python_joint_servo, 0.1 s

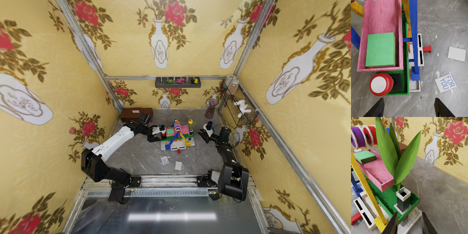R joints -17 68 32 2 -64 -34, 307 -245 196, 62 74 -24, 77 -63 5, 30. L joints -29 84 73 -52 29 50, 263 69 209, 12 -61 -78, -99 -10 -8, 62. Camera -134 -53 893, 65 0 -76, 0 -100 -1
right.servo_j([-0.304, 1.187, 0.552, 0.033, -1.114, -0.597])
right.gripper.move(0.030)
left.servo_j([-0.502, 1.474, 1.276, -0.908, 0.504, 0.872])
left.gripper.move(0.062)

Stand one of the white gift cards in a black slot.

left.servo_j([-0.607, 1.483, 1.348, -1.063, 0.341, 1.020])
left.gripper.move(0.070)
